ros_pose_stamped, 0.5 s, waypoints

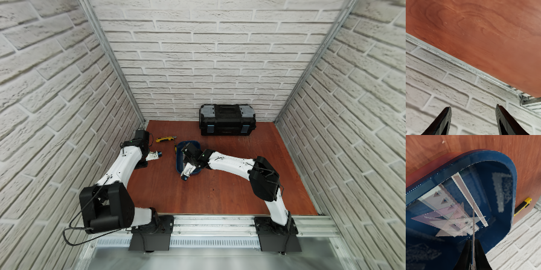R 321 146 88, 42 39 -82, 24 82 52, 2. L 283 428 144, 14 50 -85, -89 -32 -34, 55. Camera -48 65 799, 63 0 -78, 0 -100 1
right_pose: {position: {x: 0.3205, y: 0.1462, z: 0.0879}, orientation: {x: 0.173, y: 0.938, z: 0.242, w: 0.177}}
right_gripper: {position: 0.0017}
left_pose: {position: {x: 0.2830, y: 0.4283, z: 0.1440}, orientation: {x: -0.807, y: 0.524, z: 0.080, w: 0.261}}
left_gripper: {position: 0.0554}

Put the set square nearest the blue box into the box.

right_pose: {position: {x: 0.3285, y: 0.1502, z: 0.0659}, orientation: {x: 0.172, y: 0.934, z: 0.242, w: 0.198}}
right_gripper: {position: 0.0000}
left_pose: {position: {x: 0.2831, y: 0.4283, z: 0.1431}, orientation: {x: -0.805, y: 0.527, z: 0.079, w: 0.261}}
left_gripper: {position: 0.0559}
